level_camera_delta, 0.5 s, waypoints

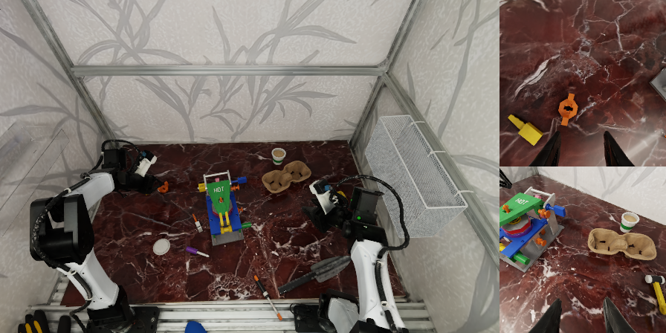R 188 692 405, -54 51 67, 77 -1 63, 42. L -365 793 565, 38 78 50, 89 -15 -44, 42. Camera 892, 0 78 63, 100 0 0

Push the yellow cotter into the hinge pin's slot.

R499499500500500500501 L456515519463460502499
